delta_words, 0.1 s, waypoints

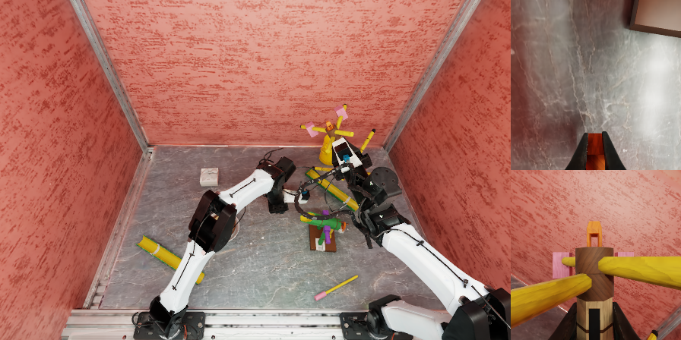R 243 507 512, -25 -15 96, 83 -54 13, 28. L 105 838 489, 26 96 1, 7 0 -100, 13. Camera 883, 1 77 63, 100 -1 0

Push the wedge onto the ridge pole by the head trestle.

R up 1 cw 1 close 28 L left 1 up 45 near 2 tipaway 1 cw 6 tipright 5 close 13
